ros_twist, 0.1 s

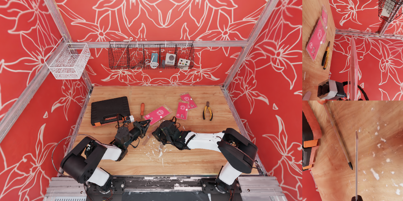R 268 45 70, 47 61 -64, -38 -52 -76, 1. L 300 77 156, 71 -71 -4, 8 3 100, 9. Camera -133 58 875, 64 0 -77, 0 -100 -1

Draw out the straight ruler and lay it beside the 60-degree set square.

right_twist: {linear: {x: -0.011, y: -0.013, z: -0.099}, angular: {x: -0.11, y: 0.13, z: -0.01}}
right_gripper: {position: 0.000}
left_twist: {linear: {x: 0.000, y: 0.000, z: 0.000}, angular: {x: 0.00, y: 0.00, z: 0.00}}
left_gripper: {position: 0.005}
